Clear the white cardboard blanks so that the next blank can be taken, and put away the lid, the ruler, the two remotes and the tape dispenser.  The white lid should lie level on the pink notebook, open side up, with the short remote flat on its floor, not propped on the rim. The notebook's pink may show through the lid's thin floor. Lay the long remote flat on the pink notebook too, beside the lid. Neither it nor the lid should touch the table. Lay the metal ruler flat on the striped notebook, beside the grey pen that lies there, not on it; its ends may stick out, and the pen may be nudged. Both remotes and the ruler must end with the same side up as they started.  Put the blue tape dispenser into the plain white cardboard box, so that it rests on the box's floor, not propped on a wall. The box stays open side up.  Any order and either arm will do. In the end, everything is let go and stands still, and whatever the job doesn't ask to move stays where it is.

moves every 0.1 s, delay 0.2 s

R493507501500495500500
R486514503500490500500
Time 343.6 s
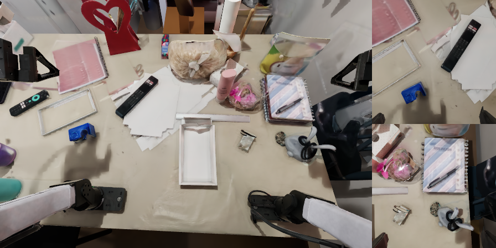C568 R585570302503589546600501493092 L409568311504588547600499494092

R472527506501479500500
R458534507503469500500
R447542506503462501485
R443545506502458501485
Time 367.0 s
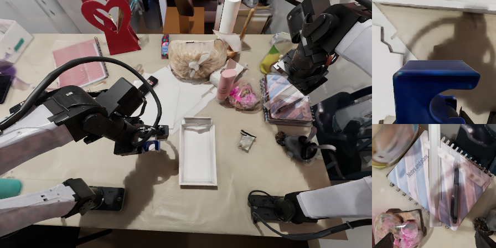C568 R579603328541588525554499416079 L461621281519598498506497400050

L573504498504498498490
L565503499504498498490
L558501500504499498490
L545498503504498498490
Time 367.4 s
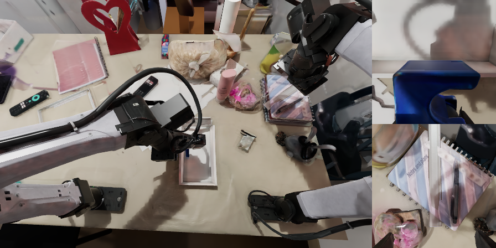C568 R579603328541588525554499416079 L484625277517598496501496400050

L537496505504498497490
L524492506504497497490
L516490507505497496490
L511489507505497496490
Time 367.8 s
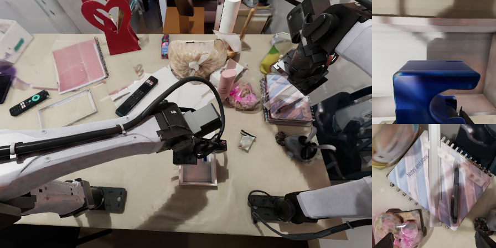C568 R579603328541588525554499416079 L496628275516599495499496400050

L510490507505498497490
L509490507504498497490
L509490507504498497490
L508491506504498497490
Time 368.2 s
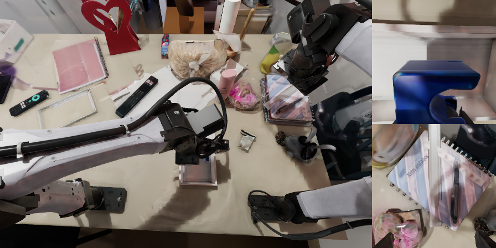C568 R579603328541588525554499416079 L498629275516599496500496400050

L506494504503499498490
L503496502
L502496501
L501497501
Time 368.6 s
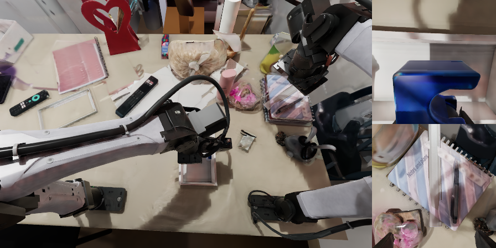C568 R579603328541588525554499416079 L500627276518598499501499400050

L501498500
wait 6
L498510500500502500490
L497520500500503500490
L493523498499503501490
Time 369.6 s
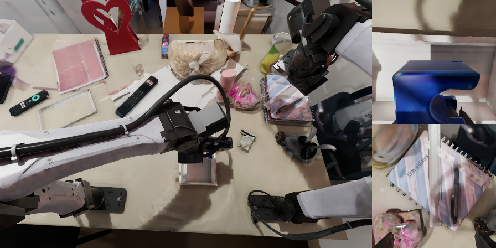C568 R579603328541588525554499416079 L500626277519598500501500400050

L486530494497503505490
L487531495497503505490
L488531495497502505490
L487532494496502506490
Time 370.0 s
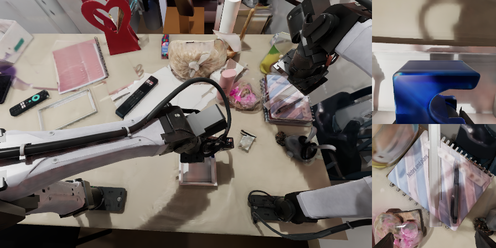C568 R579603328541588525554499416079 L503629278524597503500503400050

L486532494496502507490
L486531494496502507490
L486530494496502507490
L486529494496502507490
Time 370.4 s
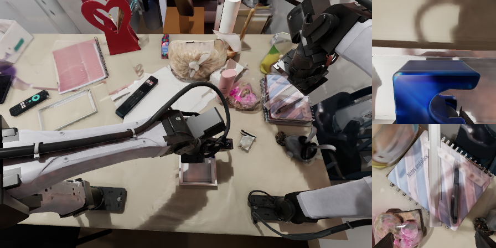C568 R579603328541588525554499416079 L503632278525597503500503400050

L486529494496502507490
L485526494496502506490
L485523494496502506490
L485521494496502506490
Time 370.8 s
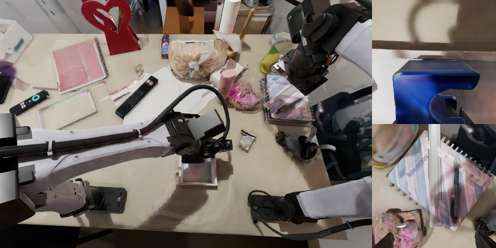C568 R579603328541588525554499416079 L503635278524597503500503400050

L486520494496502506490
L486520493496502506490
L486520493496502506490
L488517494497501505490
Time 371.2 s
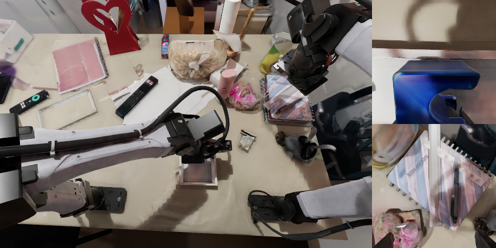C568 R579603328541588525554499416079 L503636278524597503499503400050

L494509496498501503490
L498503499
hold
hold
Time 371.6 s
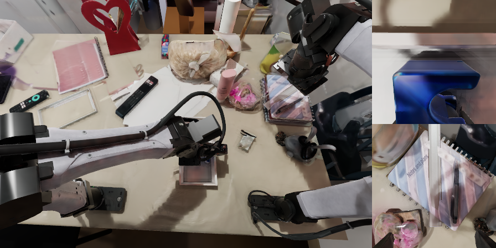C568 R579603328541588525554499416079 L500641276519598500498500400050

hold
hold
L500500501500499500519
L500500501500499500519
L500500501500499500513
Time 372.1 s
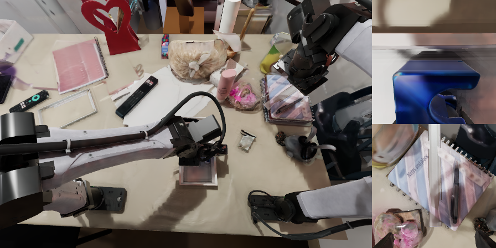C568 R579603328541588525554499416079 L500641276519598499497500400052

hold
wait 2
L505479503
L511458505
L506448507
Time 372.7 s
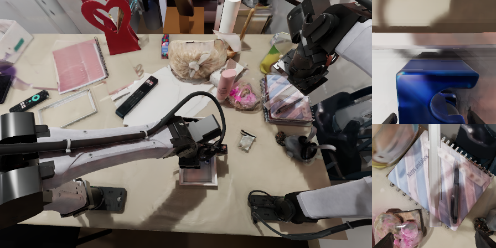C568 R579603328541588525554499416079 L499641276518598499497499400067

L498448508503498495500
L471457507502496494500
L457459510503495490500
L437471511503495490495
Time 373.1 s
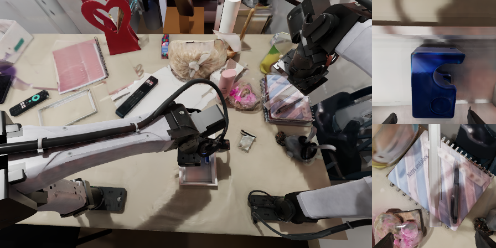C568 R579603328541588525554499416080 L497630277515599497499498400067

L426484510502495491495
L424494510501496492490
L426497511502497491492
L429500511503499491489
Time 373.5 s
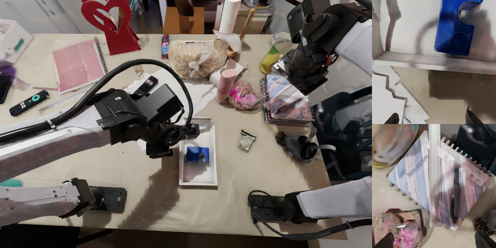C568 R579603328541588525554499416080 L476622283524597502512499401062

L430501510503500491492
L432503509503501491489
L434504510503501490492
L436504510505502490490
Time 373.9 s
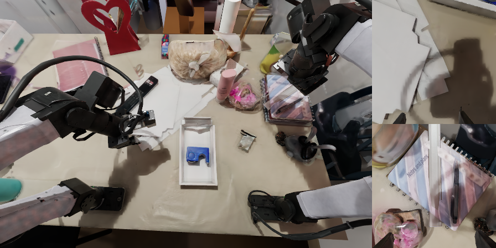C568 R579603328541588525554499416080 L449622290531595507527498404048

L437504512506503490493
L438507512505504491493
L439506516507504491500
L437501524510503492500
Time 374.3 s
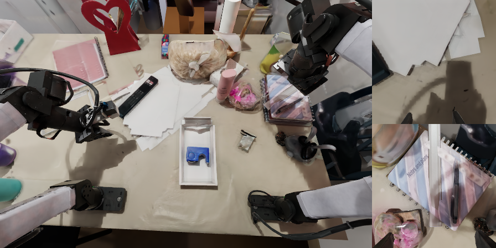C568 R579603328541588525554499416080 L424625295538592512539495408036

L435499526511502493500
L434501526511501493500
L434502525511500494500
L442501523510500494500
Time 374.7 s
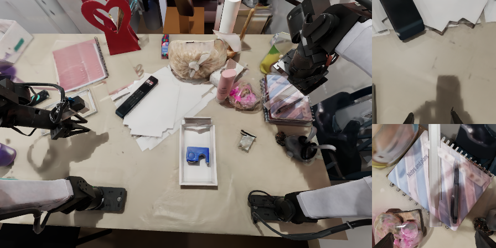C568 R579603328541588525554499416080 L400628301546587517545493411033

L450499521509500495500
L463497517508501497500
L472497514507501498500
L486496510505502498500
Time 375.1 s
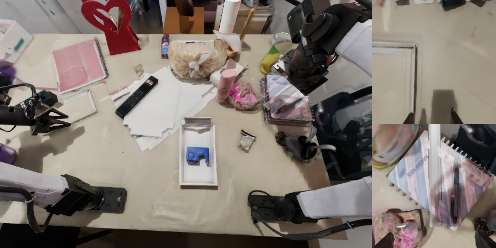C568 R579603328541588525554499416080 L380631307550583524550495413033

L495495507504502499500
L500495505503502499500
L501495504503501499500
L501495504
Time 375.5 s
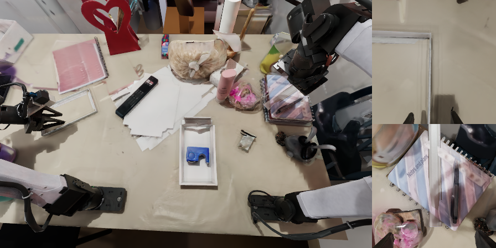C568 R579603328541588525554499416080 L374631309551582526549497413033

L501495504
L500496503
L500497502
hold
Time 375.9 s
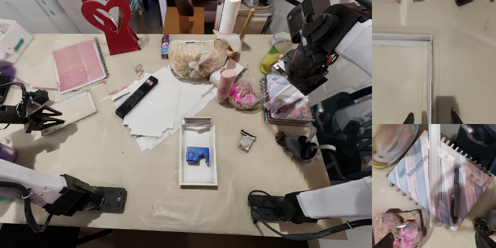C568 R579603328541588525554499416080 L374630310552581527549498413033

hold
hold
hold
L500511499
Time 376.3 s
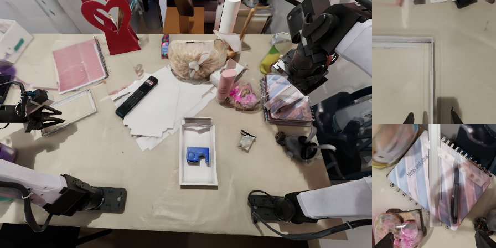C568 R579603328541588525554499416080 L375630310552581528549499413033

L500520499
L501526497
L506528493497500498500
L507523492497500498500
L506519493497500498500
L505518494498500498500
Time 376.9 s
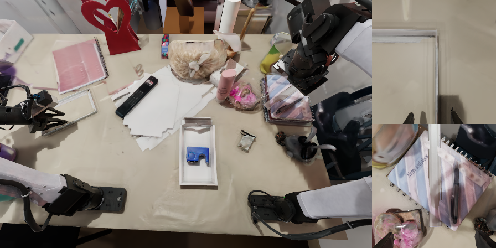C568 R579603328541588525554499416080 L373635311551581529549501413033

L505519494498500498500
L506518494497500498500
L506517494497500498500
L506517494498500498500
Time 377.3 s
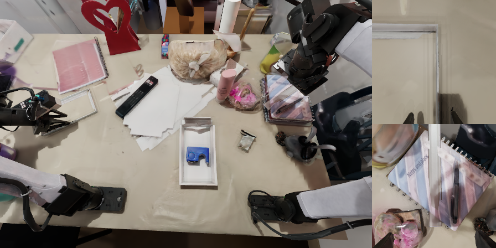C568 R579603328541588525554499416080 L373638312551581529548501413033

L506515494498500498500
L507512493497500498500
L506509494
L506509494
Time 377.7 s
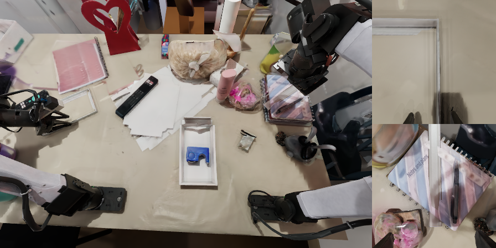C568 R579603328541588525554499416080 L373641312551581529548501412033

L506509494
L506509494
L505507494
L503504496
L501502498
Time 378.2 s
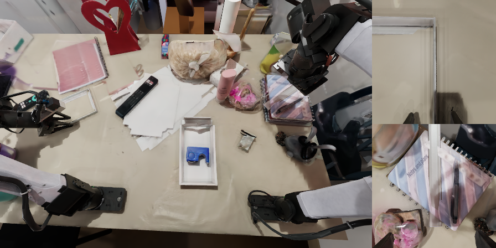C568 R579603328541588525554499416080 L374642311552581528548499412033

hold
hold
hold
L500500500500499500491
L500500500500499500491
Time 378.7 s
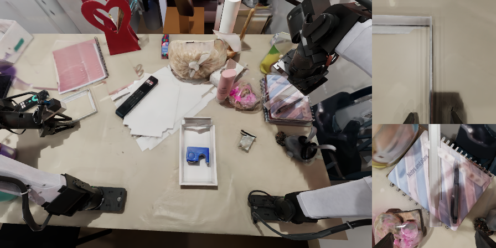C568 R579603328541588525554499416080 L375643310553581527548498412033

L500500500500499500482
L500499500500500500483
L500499500500500500487
L499499500500500500491
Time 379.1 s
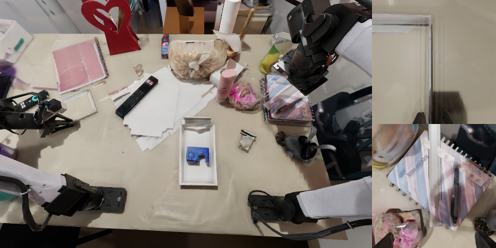C568 R579603328541588525554499416080 L375643310552581527548498412014

hold
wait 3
L496479506
L493459511
L494448514501499502497
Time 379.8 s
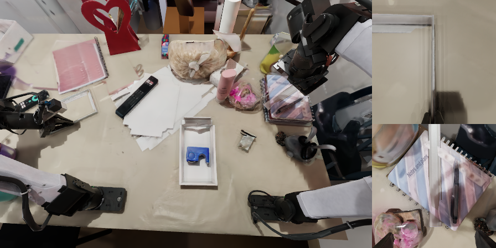C568 R579603328541588525554499416080 L375643310553581527548498412004

L495445515504498504497
L499448524504493505497
L500452535505489505497
L501460552503479503497
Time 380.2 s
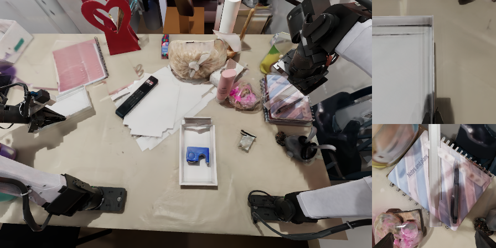C568 R579603328541588525554499416080 L374632311554580526550494414003

L499466564503470501497
L498472569502463499498
L498474567501460496498
L497476564501458495498
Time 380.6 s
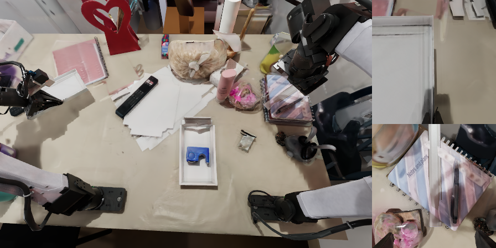C568 R579603328541588525554499416080 L373625327543583537565500424003

L493478564500457496498
L492485562499456495498
L489492562498455495498
L488506560497455495498
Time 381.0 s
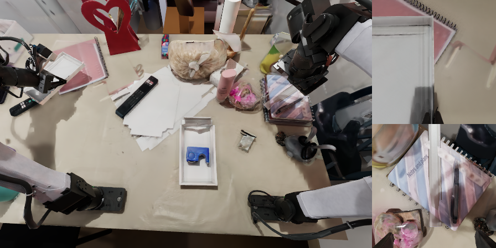C568 R579603328541588525554499416080 L372622346528581551586503449003

L486514559496455496498
L484514558498455497498
L482511558500456499498
L482507552501460500498
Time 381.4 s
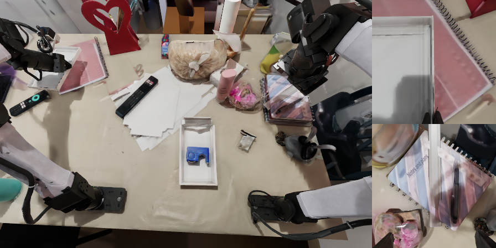C568 R579603328541588525554499416080 L370624369505582557600500491003

L483504546501463501498
L486501534501470502498
L488498527502476503498
L491494516502484503498
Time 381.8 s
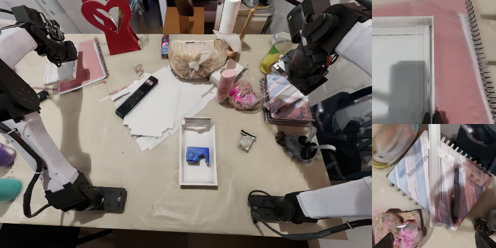C568 R579603328541588525554499416080 L368629384488584554597498523003

L493492509503490503498
L496492505502495502498
L498492505502497502498
L499492505502498502498
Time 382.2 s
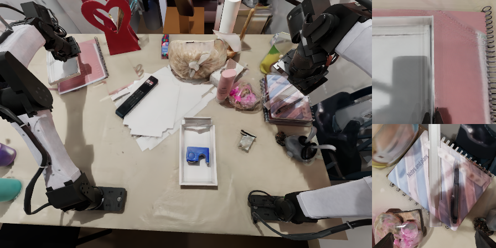C568 R579603328541588525554499416080 L365631389478583550591499541003

L499493505502499502498
L500495504
L501497503
L501498502
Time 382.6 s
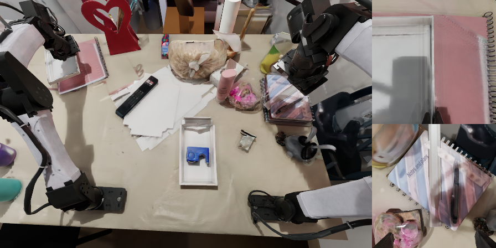C568 R579603328541588525554499416080 L364629390476583551590500543003

hold
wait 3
L500508501
L500515501
L501521498
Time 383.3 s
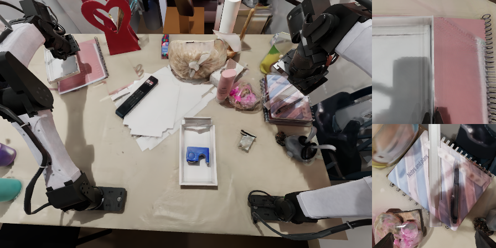C568 R579603328541588525554499416080 L365629391476582552590500543003

L503528492495500499498
L503530491494500499498
L503527492495500499498
L503525493496500499498
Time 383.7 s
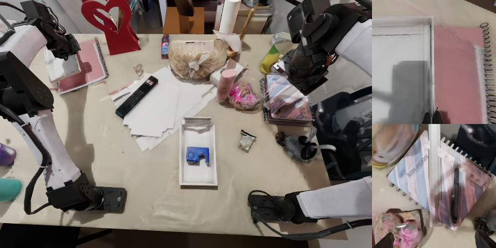C568 R579603328541588525554499416080 L364630393475580555590500543003

L503525492496500499498
L503525492495500499498
L503526492495500498498
L503522492495500498498
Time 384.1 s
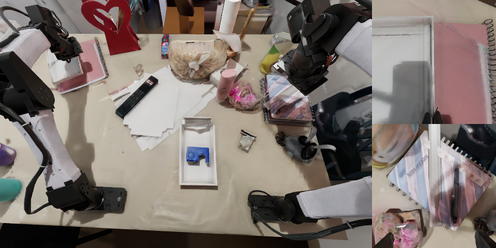C568 R579603328541588525554499416080 L364633393474579555590500543003

L503518492496500498498
L503515493496500499498
L503514493497500499498
L502514493497500499498
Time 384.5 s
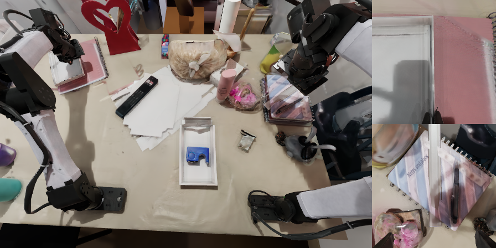C568 R579603328541588525554499416080 L364635393474580554590500543003

L503514492496500498498
L502510493497500499498
L502507495
L501505496
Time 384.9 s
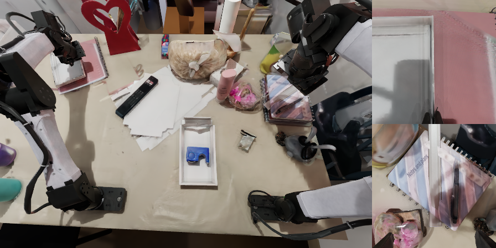C568 R579603328541588525554499416080 L364637392475581553590500543003

hold
L500497501
L500497501
L500497501
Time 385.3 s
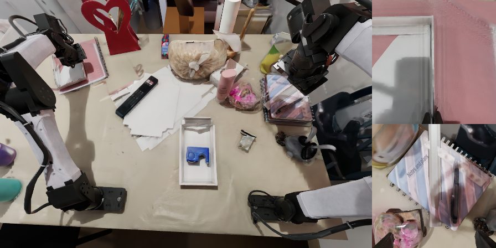C568 R579603328541588525554499416080 L365640391475582551590501543003

L500497501
L500497501
L500497501
L500497501
L500497501
L500497501
L500497501500500500534
L500497501500500500534
L500497501500500500521
L500497501
L499497501
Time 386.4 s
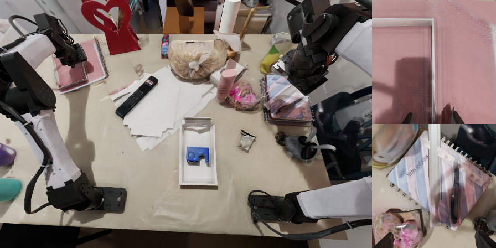C568 R579603328541588525554499416080 L365640391475582551590501543035

L499496502
L499472504
L498448505
L492445501503496501500
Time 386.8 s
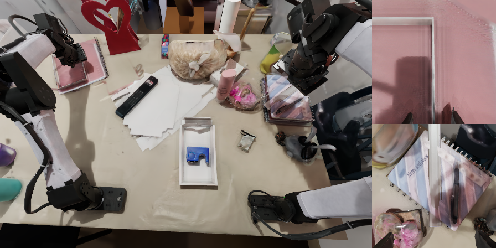C568 R579603328541588525554499416080 L365639390476583550590501543035

L486456495504492501500
L477479473501481500500
L466477462503472502500
L457476452505464503513
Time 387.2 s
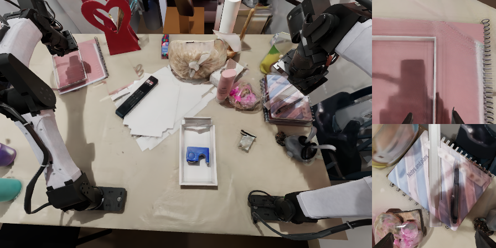C568 R579603328541588525554499416080 L364626390474583549589501546035

L449478446505458504513
L448486442504455504517
L450494441504454505512
L452499440503453505516
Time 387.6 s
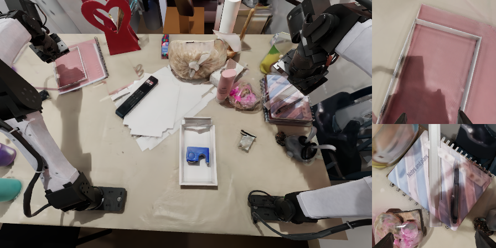C568 R579603328541588525554499416080 L354622377458582539570501572050

L453498440503453505510
L453500440503453506509
L453504442503453507505
L454508446503454508500
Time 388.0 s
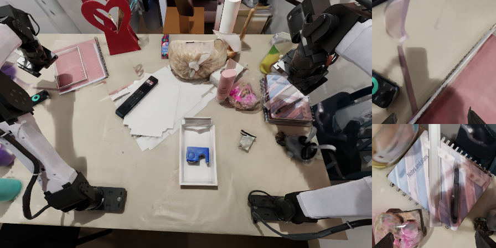C568 R579603328541588525554499416080 L341624361443581516532504595069

L454515450503455508500
L459520454502460507500
L464519460501465507500
L472512469501473506500
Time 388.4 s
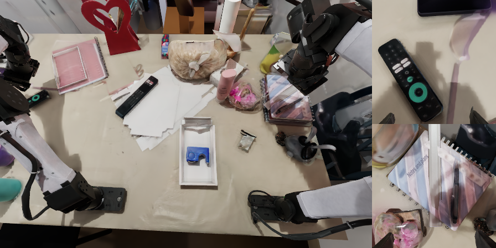C568 R579603328541588525554499416080 L329625344439578489488504599072

L478507477501479506500
L485505485501486505500
L489506491500492504500
L493507492499495502500
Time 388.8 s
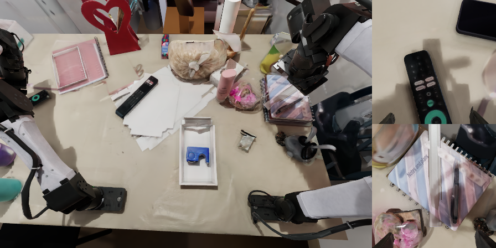C568 R579603328541588525554499416080 L321628336441576474462502593072

L494508492497497501500
L494508492497497501500
L494508492497498501500
L495507492497498500500
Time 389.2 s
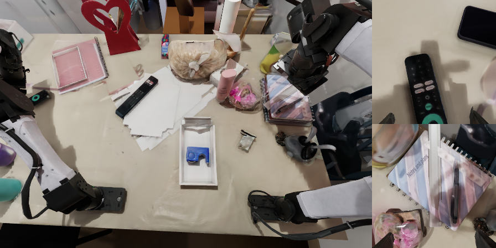C568 R579603328541588525554499416080 L321627336440575473459499591072

L497505493
L499504497
hold
hold
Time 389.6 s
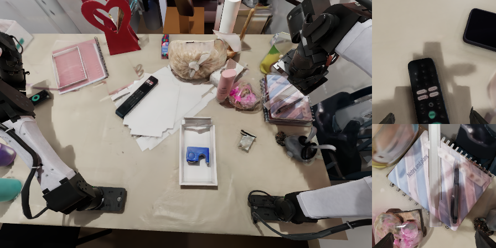C568 R579603328541588525554499416080 L319629334440575470457501590072

L500498502
L500498502
hold
hold
